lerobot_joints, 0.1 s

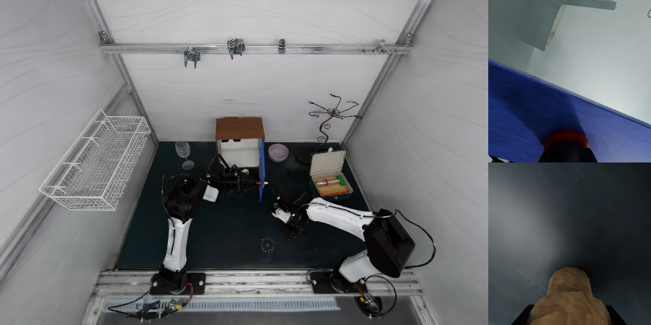R joints 41 88 52 -55 0 -2, 182 -145 43, 0 0 -100, 68 -73 0, 54. L joints -21 126 61 65 72 -115, 375 -3 134, -4 -100 1, 42 -1 91, 24. Camera -130 65 883, 64 -1 -77, -1 -100 1
{"right_j1.pos": 41.1, "right_j2.pos": 87.9, "right_j3.pos": 51.8, "right_j4.pos": -54.7, "right_j5.pos": -0.4, "right_j6.pos": -2.1, "right_grip.pos": 57, "left_j1.pos": -20.6, "left_j2.pos": 126.2, "left_j3.pos": 60.9, "left_j4.pos": 65.1, "left_j5.pos": 72.4, "left_j6.pos": -114.7, "left_grip.pos": 25}

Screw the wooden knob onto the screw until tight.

{"right_j1.pos": 38.7, "right_j2.pos": 80.0, "right_j3.pos": 58.3, "right_j4.pos": -63.3, "right_j5.pos": -7.1, "right_j6.pos": -11.0, "right_grip.pos": 14, "left_j1.pos": -20.6, "left_j2.pos": 126.1, "left_j3.pos": 60.9, "left_j4.pos": 65.0, "left_j5.pos": 72.4, "left_j6.pos": -114.7, "left_grip.pos": 0}
